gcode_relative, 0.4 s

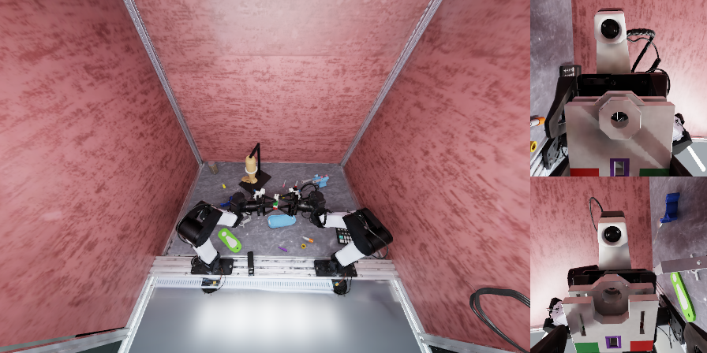R 269 -33 181, 15 99 -6, -10 -4 -99, 87. L 254 4 190, 8 -100 2, 9 3 100, 63. Camera -130 52 873, 64 0 -77, 1 -100 1

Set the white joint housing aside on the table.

T1 G91 G1 X1.5 Y7.7 Z0.3 A-0.4 B-0.1 C-0.2 S87.3
T2 G91 G1 X0.0 Y0.0 Z0.0 A0.0 B0.0 C0.0 S22.0
